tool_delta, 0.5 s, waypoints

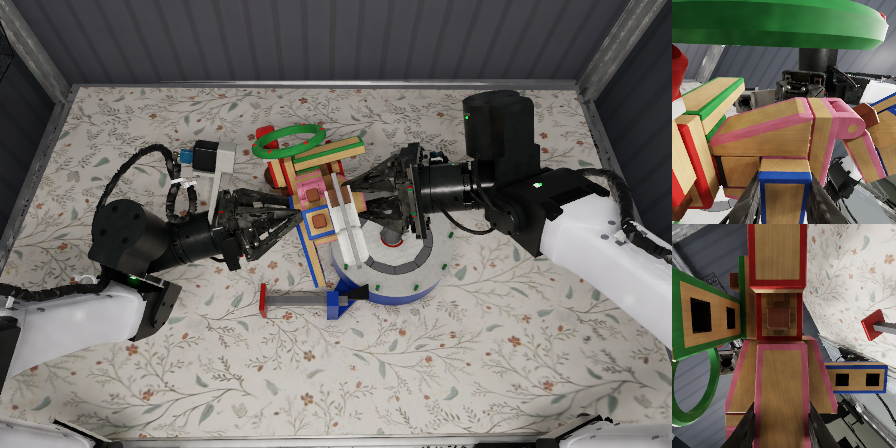R 29 467 300, -95 31 7, 23 83 -50, 31. L -47 474 283, 96 -13 24, 13 -53 -84, 31. Camera 709, 1 87 49, 100 -2 0

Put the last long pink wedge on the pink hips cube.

R498498504501500499469 L500501500500500500469
